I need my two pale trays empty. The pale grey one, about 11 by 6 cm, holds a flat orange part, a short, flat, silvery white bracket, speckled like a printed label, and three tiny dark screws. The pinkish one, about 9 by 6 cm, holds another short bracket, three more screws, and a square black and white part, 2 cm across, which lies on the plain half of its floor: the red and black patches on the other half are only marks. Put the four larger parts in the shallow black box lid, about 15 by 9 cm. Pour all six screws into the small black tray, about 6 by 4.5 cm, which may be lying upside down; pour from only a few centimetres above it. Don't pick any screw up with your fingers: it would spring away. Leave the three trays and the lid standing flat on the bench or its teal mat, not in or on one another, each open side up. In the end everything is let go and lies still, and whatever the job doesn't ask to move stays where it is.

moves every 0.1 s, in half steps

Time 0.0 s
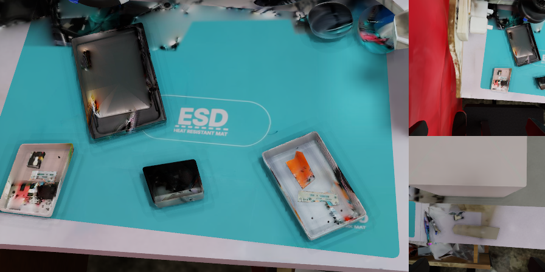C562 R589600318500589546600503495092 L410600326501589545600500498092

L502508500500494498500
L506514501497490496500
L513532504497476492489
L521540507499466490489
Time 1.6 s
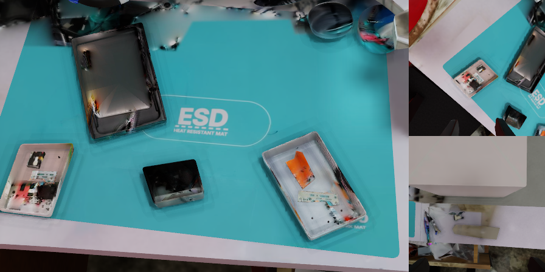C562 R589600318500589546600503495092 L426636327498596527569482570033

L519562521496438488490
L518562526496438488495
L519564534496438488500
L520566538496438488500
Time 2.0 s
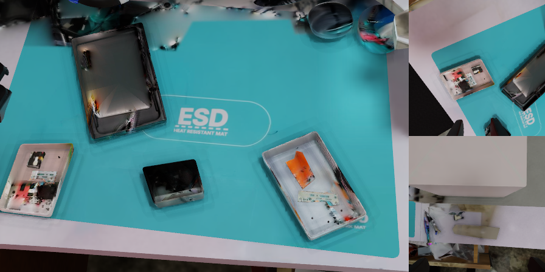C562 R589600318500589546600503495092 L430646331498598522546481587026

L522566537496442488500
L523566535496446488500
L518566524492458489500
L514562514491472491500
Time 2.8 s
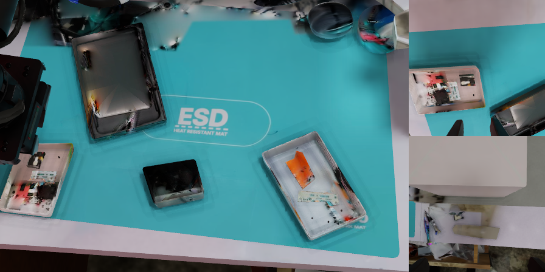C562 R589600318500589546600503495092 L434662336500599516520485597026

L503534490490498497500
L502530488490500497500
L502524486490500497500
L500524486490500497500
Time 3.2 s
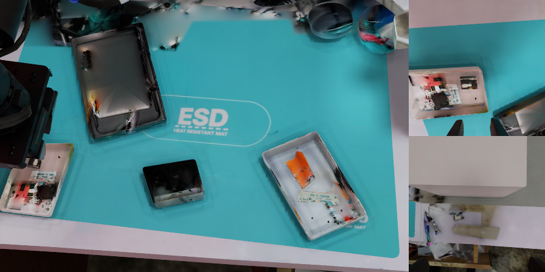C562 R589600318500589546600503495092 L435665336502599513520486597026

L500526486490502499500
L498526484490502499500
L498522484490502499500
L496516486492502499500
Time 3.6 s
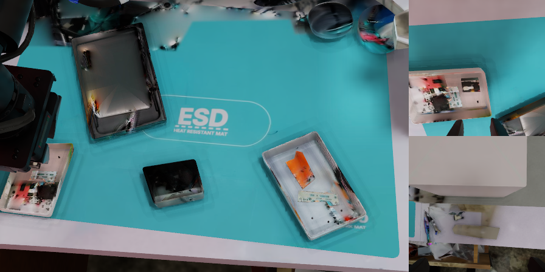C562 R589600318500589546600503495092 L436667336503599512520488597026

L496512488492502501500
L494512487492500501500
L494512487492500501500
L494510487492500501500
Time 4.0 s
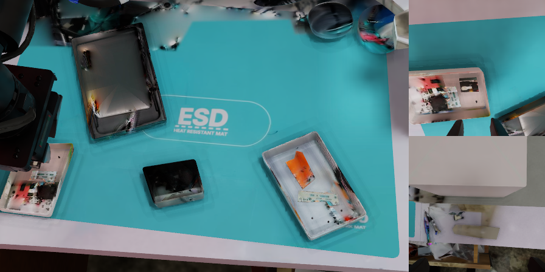C562 R589600318500589546600503495092 L436668336503599512520487597026

L494510487492500501500
L494510487492500501500
L494510487492500501500
L494510487492500501500
L494510487492500501500
L494508489494500501500
L496504488
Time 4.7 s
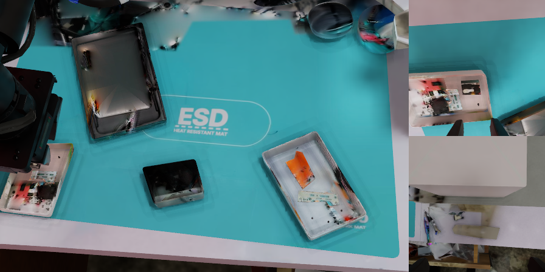C562 R589600318500589546600503495092 L436668336503599511520488597026

L497504490
L497502490
L499502490
L497502490
L497502492
L497502492
L499502492
L499502492
L497502492
L497502492
L497502492
L497502492
L498506488494500501500
L498512484492500501500
L497514482490498501500
L499516480488498502500
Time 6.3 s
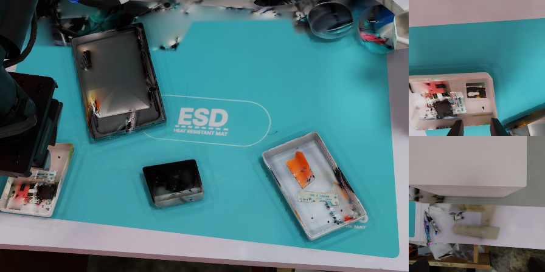C562 R589600318500589546600503495092 L435670335503600509520491598026

L499516480488498502500
L499514478488496502500
L499510480490496501500
L499506482492498501500
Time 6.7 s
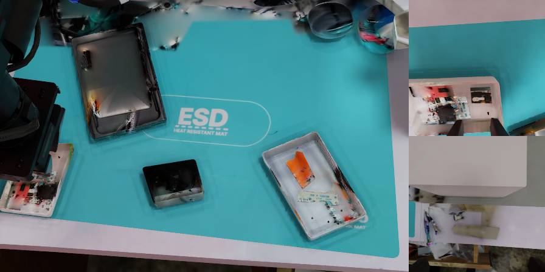C562 R589600318500589546600503495092 L435672334502600507520493598026

L500504484492498501500
L500502484494498501500
L500502484494498501500
L500502484494498501500
L500500488494498501500
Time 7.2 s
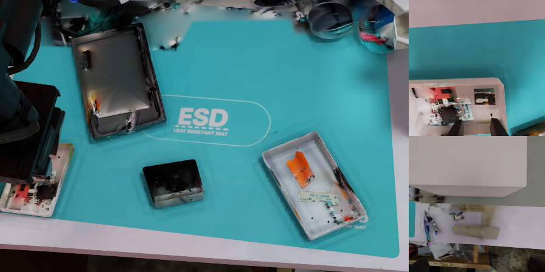C562 R589600318500589546600503495092 L435672333502600506520494598026

L500498488
L500498488
L501498490
L501498490
L501498492
L501498492
L501498492
L501498492
L501498492
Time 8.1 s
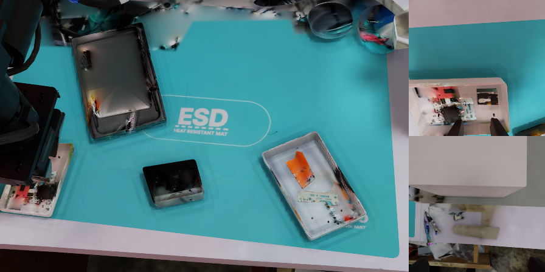C562 R589600318500589546600503495092 L435672332502600505520495598026

L501498494
L501498496
hold
hold
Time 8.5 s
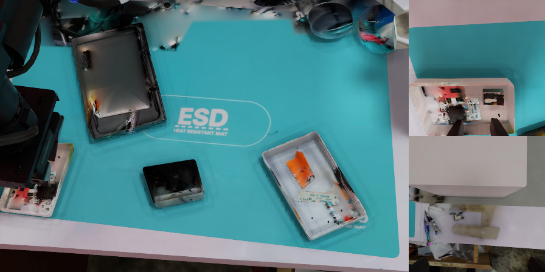C562 R589600318500589546600503495092 L435672331502600503519497598026

L503498504
L503498504
L503498504
L501498504
L501498504
L500504502500500500500
L502510500498500500500
L502512498496500501500
L499516496494500501500
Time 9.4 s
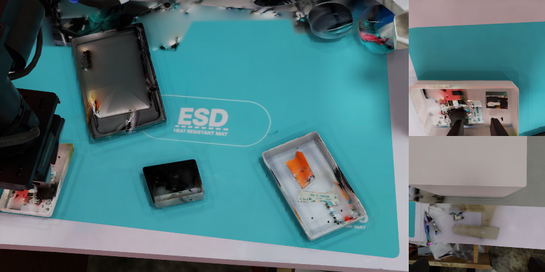C562 R589600318500589546600503495092 L435674331501600501519499598026

L499516496
L499516496494500501500
L501516496
L499516496494500503500
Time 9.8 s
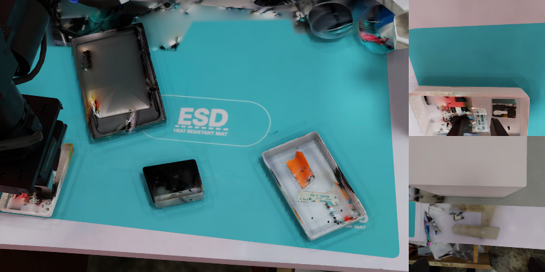C562 R589600318500589546600503495092 L435676330501600499519501598026

L499518496
L500500500500500500500
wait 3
L502502500500500500480
L502502500500500500480
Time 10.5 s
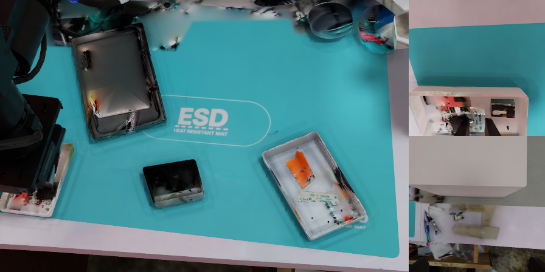C562 R589600318500589546600503495092 L435676330501600499519501598015

L500502498500500500491
L500502498500500500493
L500502500500500500493
L500502498500500500493
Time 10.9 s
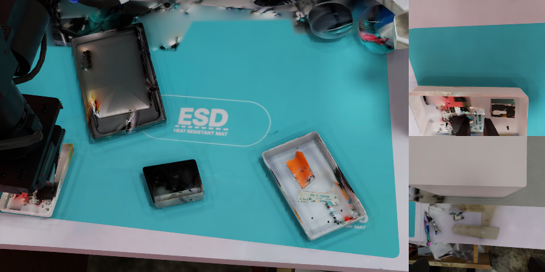C562 R589600318500589546600503495092 L435676330501600499519501598014

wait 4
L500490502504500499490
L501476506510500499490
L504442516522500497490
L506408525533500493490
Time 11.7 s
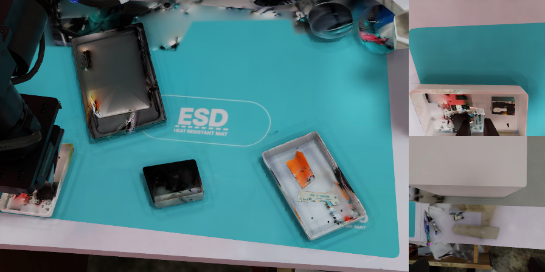C562 R589600318500589546600503495092 L435673330502600502518498598014

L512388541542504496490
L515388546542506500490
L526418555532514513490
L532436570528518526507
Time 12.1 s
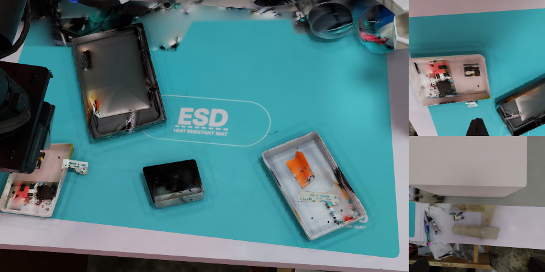C562 R589600318500589546600503495092 L438661335503598517522483596000

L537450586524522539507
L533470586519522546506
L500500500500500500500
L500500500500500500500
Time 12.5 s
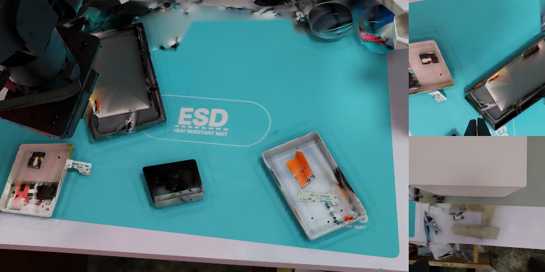C562 R589600318500589546600503495092 L445660341495598520532483593003

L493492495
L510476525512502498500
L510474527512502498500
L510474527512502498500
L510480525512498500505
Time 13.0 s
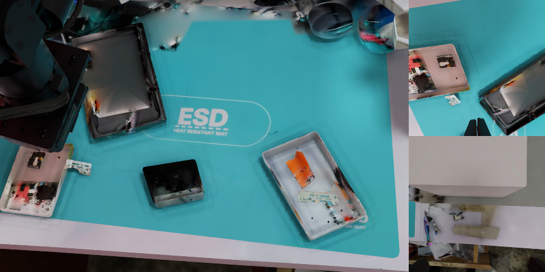C562 R589600318500589546600503495092 L443661339495598517531485594003

L511486521511494504505
L512500514508484511513
L512510510506476515512
L504510512505476518507
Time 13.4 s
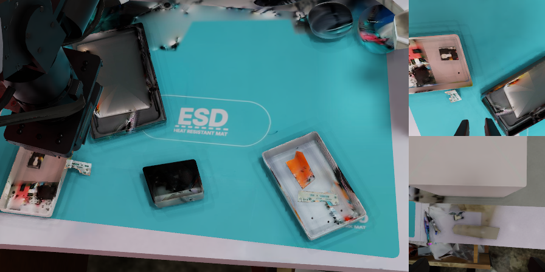C562 R589600318500589546600503495092 L446664338491598515525488596016

L498506514507476517511
L494498517509478517511
L496498515509480517506
L496498513507482517500
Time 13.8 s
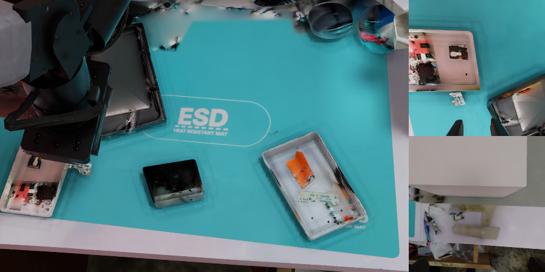C562 R589600318500589546600503495092 L446667337485598512516490598027

L496496513507484517500
L496496515507486517505
L496498513507486517505
L496494513508490513500
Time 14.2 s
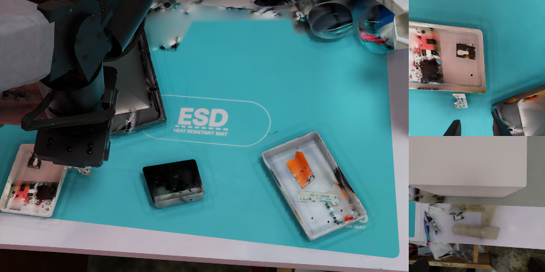C562 R589600318500589546600503495092 L446669336480597510510492599031

L494490515508494511500
L492484517509496509500
L492484517507498509500
L494484517507500509500
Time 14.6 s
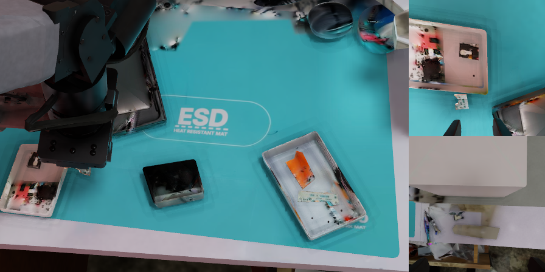C562 R589600318500589546600503495092 L446669336479597510507492599031

L494486517507500509500
L494486517507502509500
L494486517507502509500
L494486517507502509500
L494486517507502509500
L494486517507502509500
L496486517507502509500
L496488515505502507500
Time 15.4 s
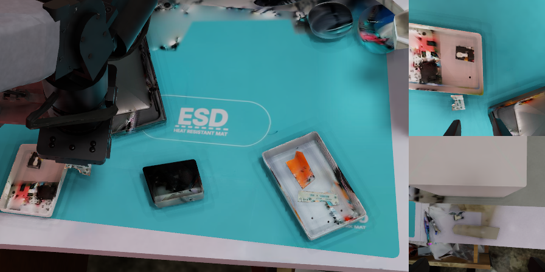C562 R589600318500589546600503495092 L446668337477597512507490599031

L497492508505502505500
L497496505
L496496503
L498496502
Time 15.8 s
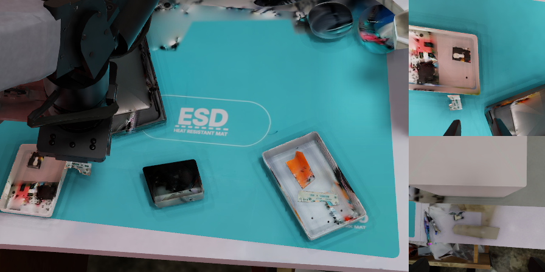C562 R589600318500589546600503495092 L446668338476596513508489599031

L498498502
L498498502
hold
L498498502
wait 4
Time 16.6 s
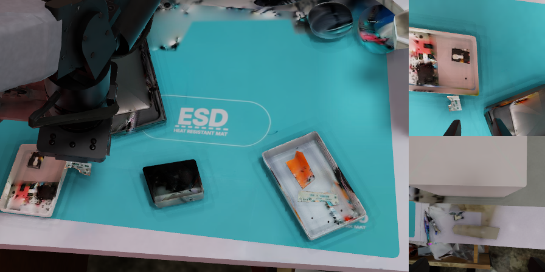C562 R589600318500589546600503495092 L445667338475596513508489599031

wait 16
L500504500498500500500
L500508498496500501500
L500512498
L499516496494500503500
L499516496494500503500
L499514496
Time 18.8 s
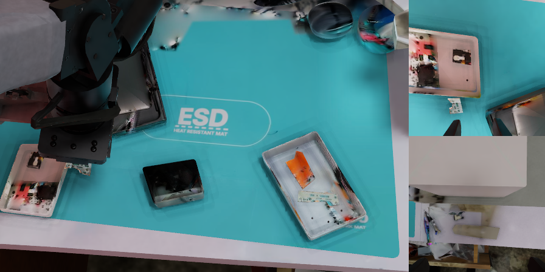C562 R589600318500589546600503495092 L445669338474596512508490599031

L500508498
L500506500
L500506500
L500506500
L500506500
L500506500
L500504500
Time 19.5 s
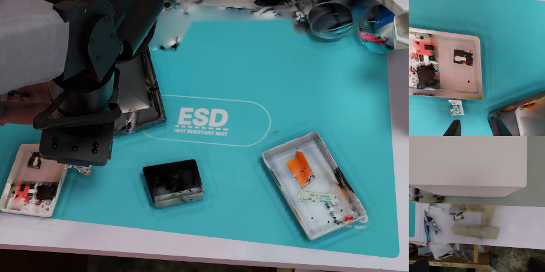C562 R589600318500589546600503495092 L445670337473596511508491599031

hold
hold
hold
hold
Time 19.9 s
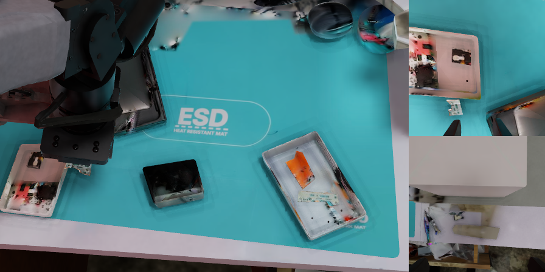C562 R589600318500589546600503495092 L445670338474596511508491599031

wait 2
L497504490496498501500
L494506487494498499500
L493508483494498499500
L493510481492498499500
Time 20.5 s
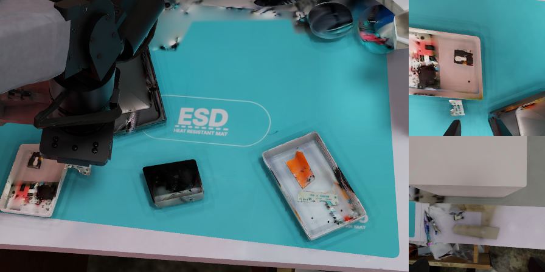C562 R589600318500589546600503495092 L445669337473596510508492599031

L492514475490496499500
L490516471488496500500
L492516473490496499500
L493516477492496497500
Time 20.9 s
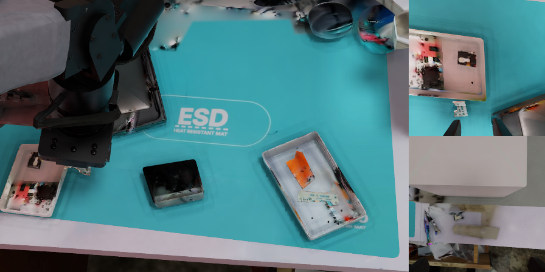C562 R589600318500589546600503495092 L445670337473596509508493599031

L493516477492496497500
L495516477492496497500
L495516477492496497500
L493516477492496497500
L493516477492496497500
L493516477492496497500
L495516477492496497500
L495516477492496497500
L497512482493498497500
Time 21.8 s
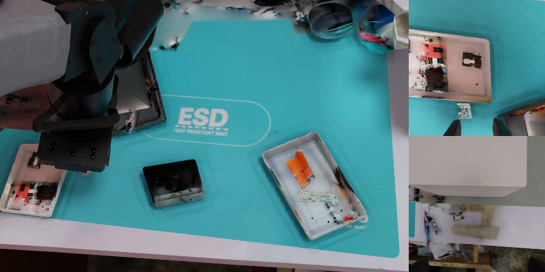C562 R589600318500589546600503495092 L444670336472596508508494599031

L498510486493498497500
L498510486493498497500
L498510486495498497500
L498510486495498497500
L498510486495498497500
L498508488495498497500
L500508488
L500508488
L500508488
L498508488
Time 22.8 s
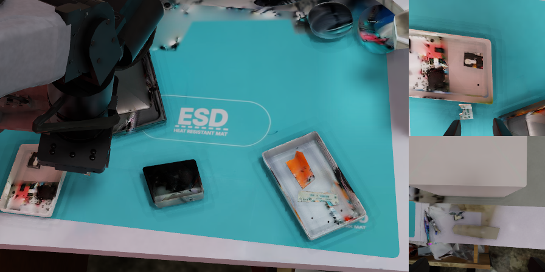C562 R589600318500589546600503495092 L444671335472596507508495600031

L498508488
L499506490
L501504494
hold
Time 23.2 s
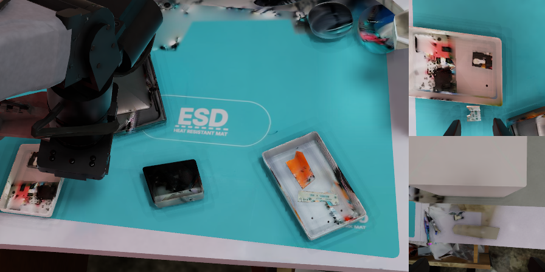C562 R589600318500589546600503495092 L444672333473596505508497600031

hold
L501498504
L501496504
L500502502500498500500
L498508500498498502500
L498512500
L498518498494500503500
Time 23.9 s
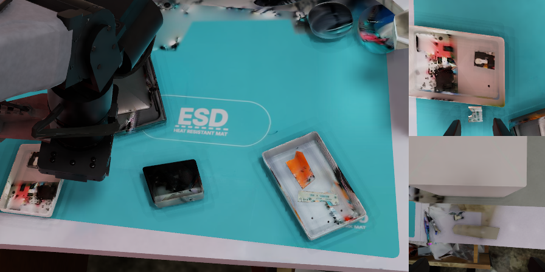C562 R589600318500589546600503495092 L444672333473596504508498600031

L497520496495500505500
L497520496495500505500
L497518496494500503500
L495518497494500503500
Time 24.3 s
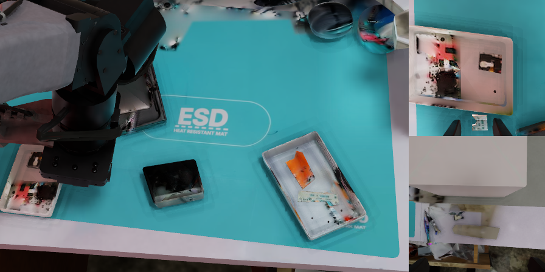C562 R589600318500589546600503495092 L444675332472596501508501600031

L495518497494500503500
L497520494495500505500
L497520494495500505500
L500500500500500500500
hold
L500498500
hold
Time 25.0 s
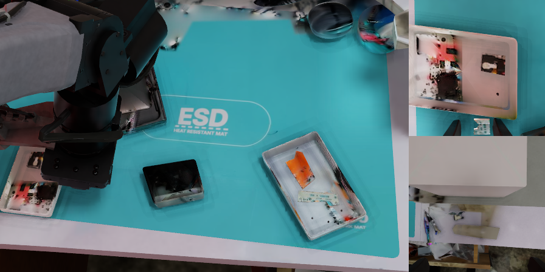C562 R589600318500589546600503495092 L444676332471596500508502600031

L502500500500500500475
L500500500500500500475
L500500500500500500487
L500500500500500500493
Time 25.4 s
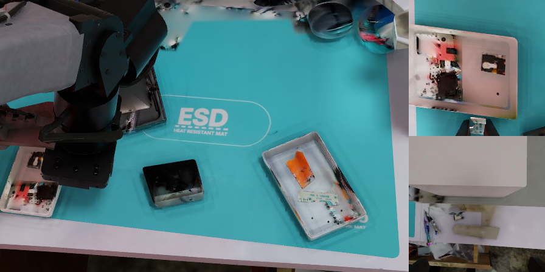C562 R589600318500589546600503495092 L444676332471596500508502600014

L500500500500500500493
L500500500500500500493
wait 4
L502486502504500499490
L503472506510500497490
L508436515521500491490
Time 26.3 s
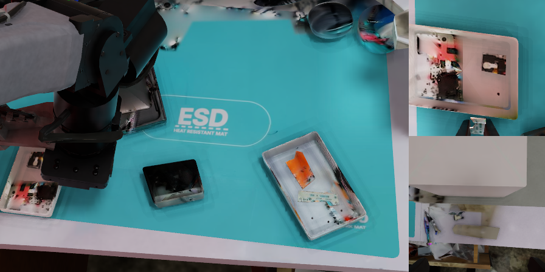C562 R589600318500589546600503495092 L444675331472596500508502600014

L512400525532500485490
L518382540542506484490
L519384546542510486490
L517420550534522495490
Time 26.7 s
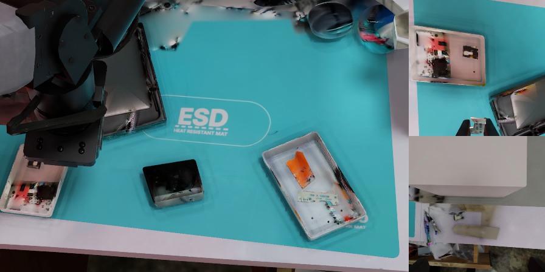C562 R589600318500589546600503495092 L446661335480597516508485599014

L517446562529534504490
L521460576528544512490
L527462591533550515490
L531462601535554517490
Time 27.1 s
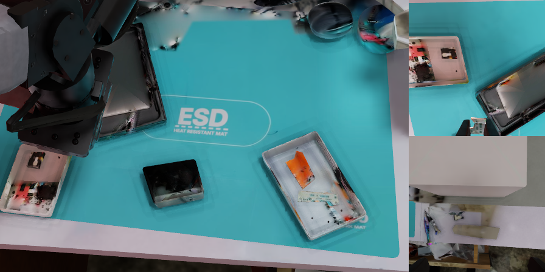C562 R589600318500589546600503495092 L447659340480595524526481595014

L533468604535554517490
L531476601533552517490
L531480599531550518490
L527496585526542512490
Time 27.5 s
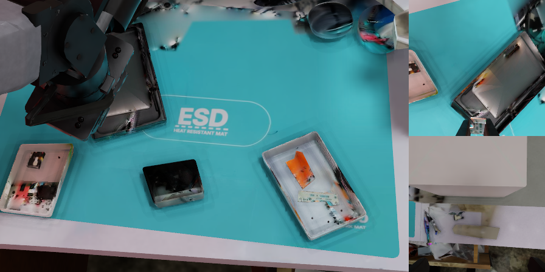C562 R589600318500589546600503495092 L449660347481592534548479585014

L522510570520534509490
L516506556517524506490
L510512543513516504490
L509514533510512503490
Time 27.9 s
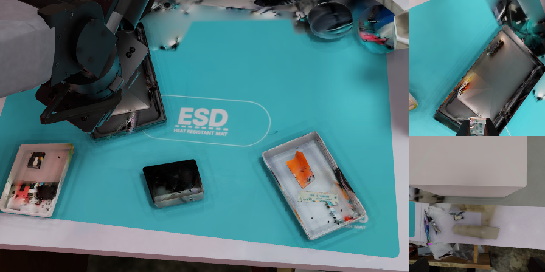C562 R589600318500589546600503495092 L451663351483591537558479579014

L506518529508510501490
L506520525508508501490
L506516527508508499490
L508510527508506497490
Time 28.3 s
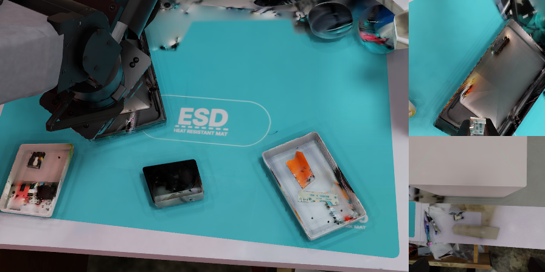C562 R589600318500589546600503495092 L451667351483592536561481577014

L508508527508506497490
L506510527508504497490
L506512525508504497490
L504510526508504497490
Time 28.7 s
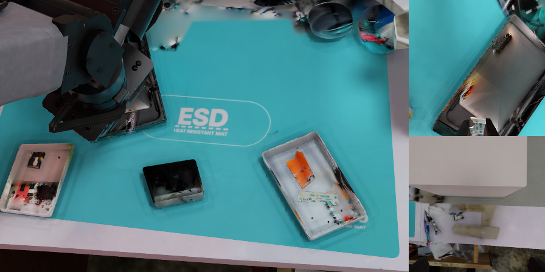C562 R589600318500589546600503495092 L451669351483592535561482577014

L506504525508504497490
L506498527510504497490
L506496527510502497490
L506496527510502497490
L506496527510502497490
L506496527510502497490
L506496527510502497490
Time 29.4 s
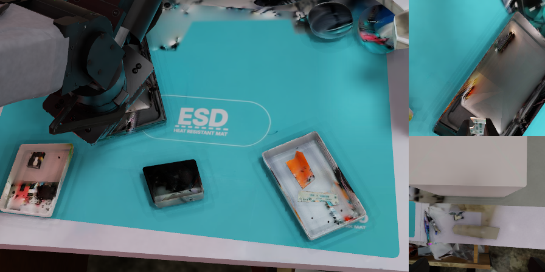C562 R589600318500589546600503495092 L451670351483592535562483577014

L506496527510502497490
L506496525510502497490
L505494521508502497490
L506494515506502497490
